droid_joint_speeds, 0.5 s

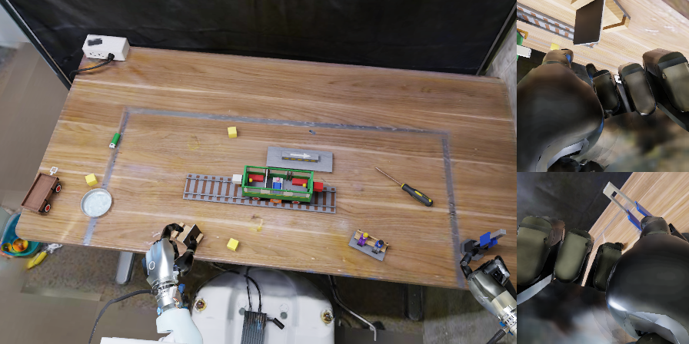R joints -120 -45 40 -94 -137 -27 -51, 342 -546 122, 85 -31 -43, -32 -95 4, 39, tips 33 -133 245, 35 -183 245, 32 -137 144, 51 -142 133, 63 -144 118. L joints 111 14 19 -137 42 33 35, 336 216 97, 71 -29 -64, 44 89 8, 23, tips -40 149 233, -41 182 234, -17 148 143, 1 156 132, 19 161 122. Camera 32 1 1135, 43 4 -90, 9 -100 0

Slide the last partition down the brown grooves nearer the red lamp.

[0.00, 0.00, 0.00, 0.00, 0.00, 0.00, 0.00, 0.56, 0.000, 0.000, 0.000, 0.000, 0.000, 0.000, 0.000, 0.000, 0.000, 0.000, 0.000, 0.000, 0.000, 0.000, 0.000, -0.09, -0.04, 0.00, 0.14, -0.04, -0.03, 0.03, 0.76, 0.000, 0.000, 0.000, 0.000, 0.000, 0.000, 0.000, 0.000, 0.000, 0.000, 0.000, 0.000, 0.000, 0.000, 0.000]
